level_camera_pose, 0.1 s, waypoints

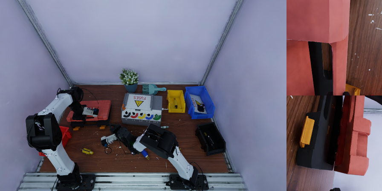R -219 808 422, -70 21 69, -15 -98 15, 0. L -396 783 457, 2 100 -1, 5 -1 -100, 10. Camera 877, -1 77 64, 100 1 0
R445702355430521569485402515000 L401696364502600499505499400010

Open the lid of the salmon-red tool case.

R445702355430521568485402515000 L401693364501600498505498400006
